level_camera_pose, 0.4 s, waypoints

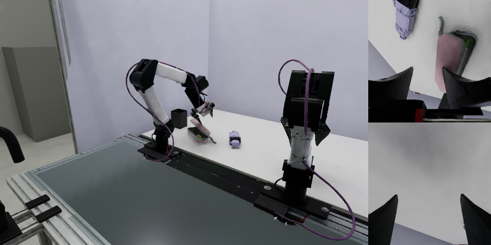R 464 377 816, 10 89 44, -99 13 -2, 93. L 119 397 1166, 52 85 -6, -83 49 -26, 66. Camera 511, 0 34 94, 100 0 0
R616594454510589544401513498093 L530599542552585494417549474066

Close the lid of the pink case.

L525606541540592493411536472066
